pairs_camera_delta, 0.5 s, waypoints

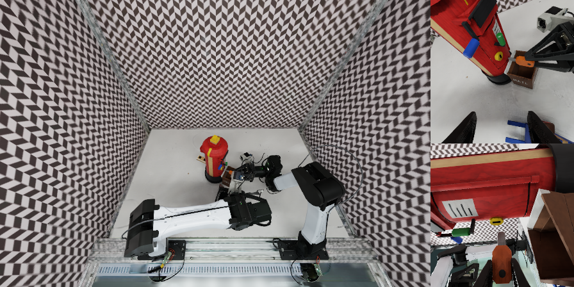R 100 147 739, -100 4 -2, 1 65 76, 21. L 49 189 622, -12 -24 96, 96 24 17, 57. Camera 797, -1 -63 -78

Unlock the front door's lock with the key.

R: position x=+0 y=-2 z=-2 rotation rx=+1.6 ry=-0.1 rz=+0.1 grip=-21 | L: position x=-5 y=+1 z=+0 rotation rx=+1.1 ry=-2.8 rz=+2.2 grip=+1
